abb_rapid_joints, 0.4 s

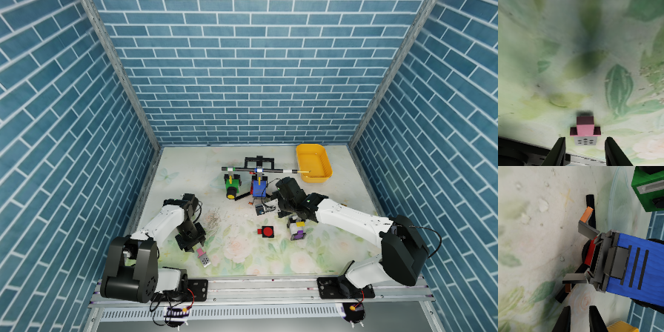R joints 42 84 55 -20 4 -71, 301 -49 122, 52 39 -76, 74 24 63, 18. L joints -7 77 41 -64 10 -41, 145 258 38, -20 -15 -97, 57 -82 1, 37. Camera -127 61 877, 64 -2 -77, -2 -100 1
T_ROB_R: MoveAbsJ [42.4,84.1,55.1,-20.0,4.1,-71.2], vmax, fine, tool0;
T_ROB_R: g_MoveTo 17.7;
T_ROB_L: MoveAbsJ [-7.2,77.1,40.8,-64.2,9.9,-41.4], vmax, fine, tool0;
T_ROB_L: g_MoveTo 36.9;

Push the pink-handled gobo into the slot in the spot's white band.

T_ROB_R: MoveAbsJ [42.5,84.1,55.2,-20.0,4.2,-71.0], vmax, fine, tool0;
T_ROB_R: g_MoveTo 17.1;
T_ROB_L: MoveAbsJ [-7.5,78.2,39.7,-62.7,10.3,-42.4], vmax, fine, tool0;
T_ROB_L: g_MoveTo 37.2;
